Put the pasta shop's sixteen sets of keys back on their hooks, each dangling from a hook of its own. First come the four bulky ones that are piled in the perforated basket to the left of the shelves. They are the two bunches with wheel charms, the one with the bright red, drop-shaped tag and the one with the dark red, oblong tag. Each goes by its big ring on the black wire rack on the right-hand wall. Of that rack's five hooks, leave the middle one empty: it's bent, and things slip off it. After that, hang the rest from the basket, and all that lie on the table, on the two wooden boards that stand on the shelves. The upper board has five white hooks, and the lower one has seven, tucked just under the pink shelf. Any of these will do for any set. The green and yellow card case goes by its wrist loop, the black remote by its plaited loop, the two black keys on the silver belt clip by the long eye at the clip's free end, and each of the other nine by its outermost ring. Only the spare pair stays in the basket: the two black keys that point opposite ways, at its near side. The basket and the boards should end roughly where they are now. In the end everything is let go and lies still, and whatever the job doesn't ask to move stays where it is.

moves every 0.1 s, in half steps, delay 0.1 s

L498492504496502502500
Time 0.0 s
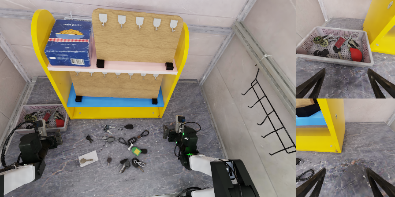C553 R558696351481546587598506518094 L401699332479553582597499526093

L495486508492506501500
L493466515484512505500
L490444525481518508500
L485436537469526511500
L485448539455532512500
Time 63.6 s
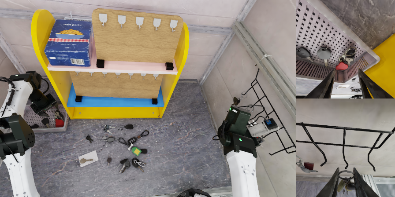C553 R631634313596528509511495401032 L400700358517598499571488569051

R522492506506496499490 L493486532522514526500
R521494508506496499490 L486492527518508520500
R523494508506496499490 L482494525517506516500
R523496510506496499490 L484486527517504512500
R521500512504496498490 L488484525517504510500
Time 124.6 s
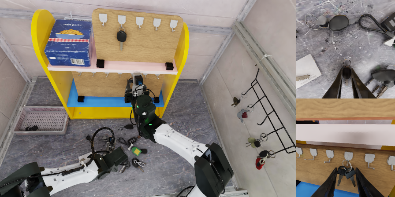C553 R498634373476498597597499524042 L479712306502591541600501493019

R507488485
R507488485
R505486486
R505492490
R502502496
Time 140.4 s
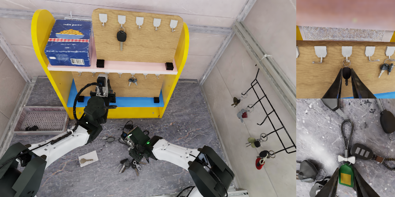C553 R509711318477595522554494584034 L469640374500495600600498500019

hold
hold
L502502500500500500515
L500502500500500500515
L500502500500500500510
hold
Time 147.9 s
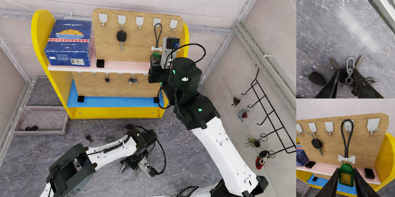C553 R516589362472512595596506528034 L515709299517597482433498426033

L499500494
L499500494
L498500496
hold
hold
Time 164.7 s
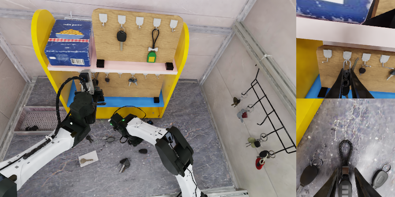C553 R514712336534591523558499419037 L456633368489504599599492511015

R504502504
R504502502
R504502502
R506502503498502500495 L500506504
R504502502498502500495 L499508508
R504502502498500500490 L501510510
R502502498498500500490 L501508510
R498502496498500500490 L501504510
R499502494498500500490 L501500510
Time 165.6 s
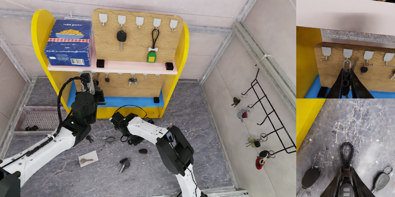C553 R515712338534591524558500418022 L455637369488505599599493512015

R499502494498500500490 L501500514
R499502492498500500491 L501502516
R499502492498500500493 L501502516
R501502492498500500495 L499504514
R501502494498500500495 L499500510
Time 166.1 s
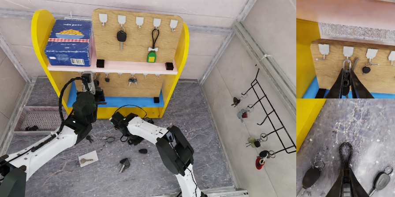C553 R515712338534591524558500418013 L455639371489505599599492512015

R501502494498500500505 L499496506
R501502494 L500494504
R503502494 L500494504
R503502494 L500494504
R502502496 L500496504
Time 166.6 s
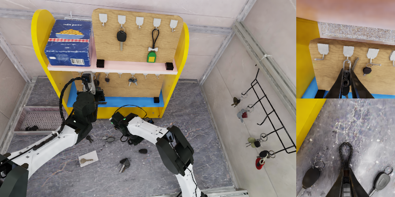C553 R515712338534591524558500418013 L455640372489505599599492511015

R502502496 L500496504
R502502496 L500496502
R503502494 L500496502
R503502494 L500496502
R502502496 L500496502
R502502496 L500496502
R502502496 L500496502
R502502496 L500496502500500500515
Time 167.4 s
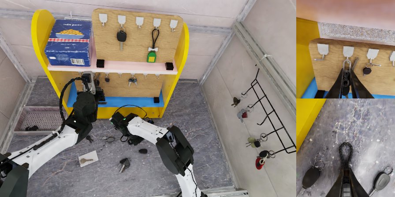C553 R515712338534591524558500418013 L455639372489504599599492511015

R502502496 L500496502500500500515
R502502496 L500496502500500500510
R502502496
R502502496
R503502494 L500504500
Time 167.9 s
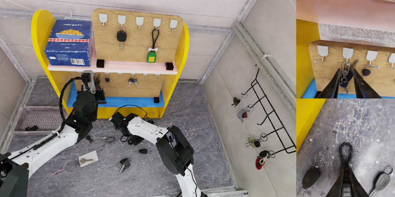C553 R515712338534591524558500418013 L456638372489503599599491511029

R494462501505500508500 L498504500
R487422509515500517500 L498504500
R481388516522496524500 L500504500
R471356532535490531500 L500504500
R468338543552468529500 L502504476
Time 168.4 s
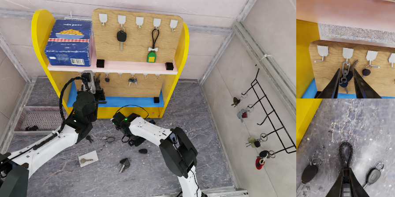C553 R516708335531592523558501418013 L456638372489503599599491511029

R470338546562448523500 L504502450
R474346544571434510500 L512532431486502497500
R472348550580428503500 L517556415477502490500
R469344562589430498500 L526602430458500480500
R468338569595432494500 L524648450440498473500
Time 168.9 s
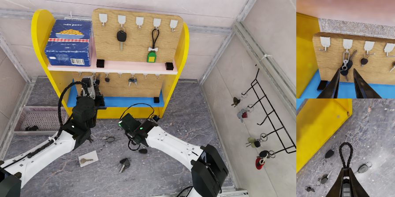C553 R516688333509586551583522449013 L458644364492513599599490510029

R465326583601440489500 L510686453424488469506
R462314591606446485500 L505702444416482469506
R463292603612458484500 L497698421412472468505
R469272608616468482500 L491690399410466470500
R483256607618482482500 L479668376412456474500
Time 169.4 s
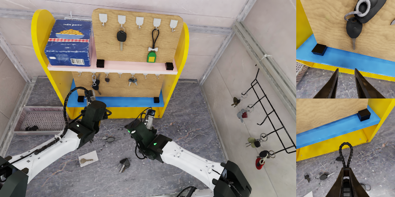C553 R512675342491558581598518499013 L457677356487560579594482528036

R499246598616494484500 L470652359413448480500
R519258586605506489500 L464620358425446489500
R528276573595514494500 L462594362434448496500
R528318569576516503500 L468564383448458501505
R526360567560518507500 L472544403459466505505
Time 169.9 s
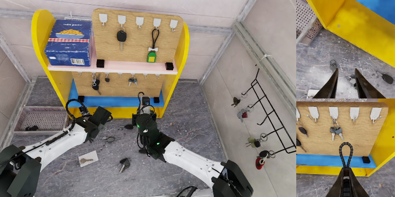C553 R511654355487523597599498513013 L452696338477587545582492557037

R521388560547516514500 L482528430473478506500
R513390553540512520500 L488518449483488507500
R509376537540508526500 L493514461489494507500
R506364525540506530500 L495512467492498505500
R505364514539506532500 L497510470492498505500
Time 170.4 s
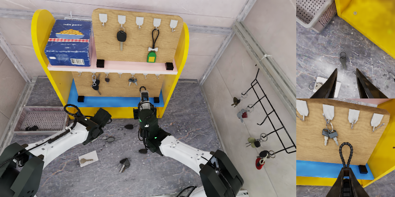C553 R513656364492517598599488510013 L450699332473591532575498567040

R505368512537508531500 L496510472491498507500
R507370513535508531500 L496510474494500505500
R507372513535508531500 L494508481495500506500
R509384509534508529500 L491508487
R514410505528508523500 L491504491
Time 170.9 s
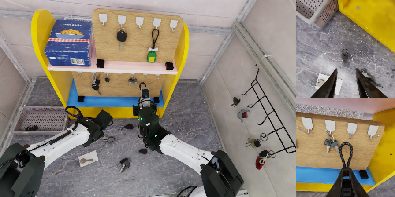C553 R512647366491509599599493510013 L450700328472592529574501567040

R514434499521506518500 L494500497
R510450499515504513500 L496498500
R506460497511502511500 L496496502
R502474498507500507500 L498498502
R500492498
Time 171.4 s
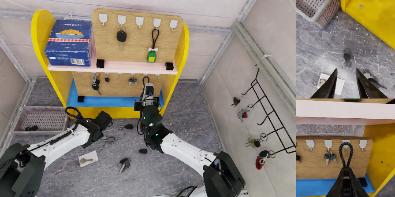C553 R514639366494499600600500506013 L450700328471591528574503567040

R498504500 L500496502
R498508500
R498508500
R498508500
R498508500
R498508500
R498508500
R498508502
R498508500
R497512512 L497514512500494498500
R496514522 L492532519500488498500
R496518526 L488548525500488498500
R490522527 L484562527498490500500
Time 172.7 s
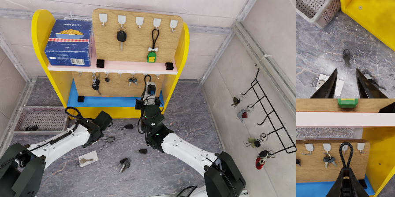C553 R515638367495499600600501505013 L450701329471591529573502568040

R486522521 L482560523498492500500
R485516513 L484556519
R487508509 L491546515
R489506509 L493540513
R489506507 L495532508
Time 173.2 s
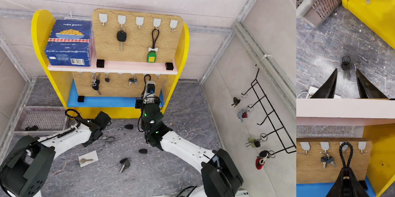C553 R515640369495500600600500505013 L448709332470591529570501571040

R489508507 L494526503
R491506507 L494522501
R494504503 L492522499
R496498502 L492522499
R498496500 L492522499494502501500
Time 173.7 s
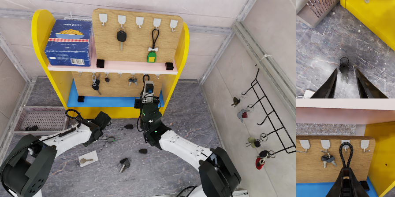C553 R514642370494501600600499506013 L448710333470591529570500571040

R500496500 L494518497
L498510498
L502504500
hold
hold
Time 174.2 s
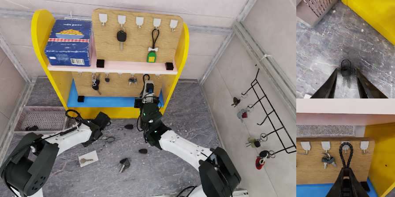C553 R514641370494499600600500506013 L447712333469591528571502571040

L502504498
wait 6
R498504502 L502502498500500500495
R497508506 L500502498500500500495
R497510508 L500502498498500500490
R499506510 L498502496498500502490
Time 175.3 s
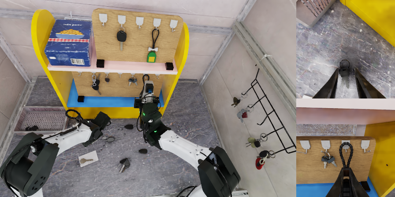C553 R513643371494501600600499506013 L447712334471591529571500571033

R501500510 L497502494498500502490
R503496510 L497502492498500502490
R503498512 L497502492498500502490
R501500514 L497502492496500502490
R501506514 L497502494496500502495
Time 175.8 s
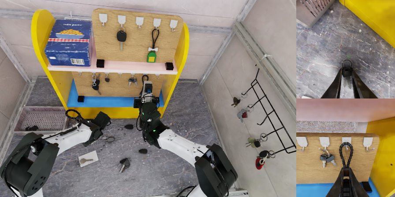C553 R513644372494501600600499506013 L447712334471591529571500571021

R501508514 L497502494496500502495
R501510512 L497502494496500502495
R503510508 L499502494498500502505
R503504506 L498502496
R504498502 L498502496
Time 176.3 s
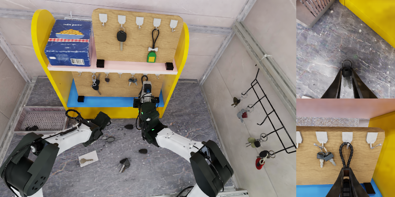C553 R512648374494501600600499506013 L447712334471591529571500571021

R504498500 L498502496
R504498500 L498502496
R504500500 L498502496
L498502496
L498502496
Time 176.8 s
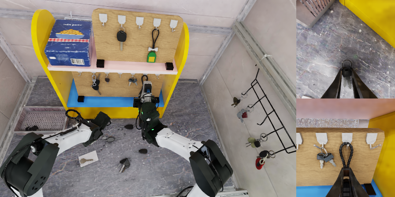C553 R513647375494500600600500506013 L447712334471591529571500571021

L498502496
L498502496
L498502496
R502504498 L498502496
R500504498 L498502496
R500504498 L496502496
R500504498500500500515 L496502496
R500504498500500500515 L496502496
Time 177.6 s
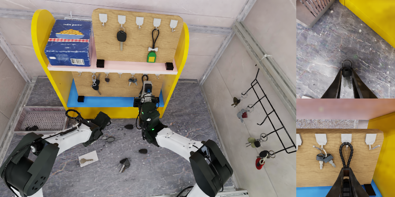C553 R513647375494499600600500506017 L447712334471591529571500571021

R500504498500500500510 L498502496
R500506500 L498500496
R500506500 L496502496
R500504500 L496502496
R500504500 L501462506508498495500
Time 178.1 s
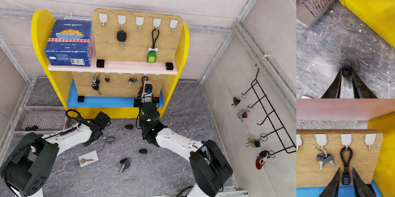C553 R513647375494499600600501506027 L447712334471591529571500571021

R500504500 L507424517521498490500
L512388525531502487500
L524352544544504482500
L552314569558520483500
L573296579563536489500
L588294574564550500500
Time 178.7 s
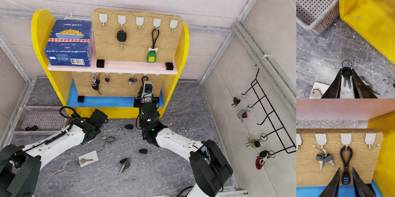C553 R513647375494499600600500506027 L450695335477588541575489565021

L587296564564554506500
R502502476 L576302551563552512500
R502504454 L570302544563548514500
R497510423492494503500 L571294542565546514500
R491492401487490513500 L573286542567544512500
